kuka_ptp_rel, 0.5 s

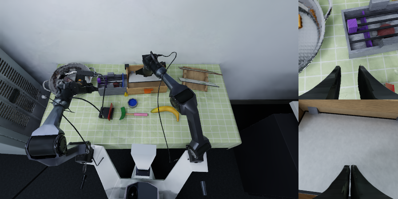R joints 33 127 -117 -7 64 24, 460 -30 124, 32 9 -94, 19 -98 -2, 0. L joints 4 73 -49 -14 38 18, 327 288 183, 56 -7 -83, -12 -99 0, 20. Camera -142 -29 938, 46 -2 -89, 0 -100 2

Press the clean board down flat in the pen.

R: PTP_REL {A1 0.19, A2 -0.72, A3 7.42, A4 0.06, A5 -6.31, A6 0.85}
L: GRIP(20.2)
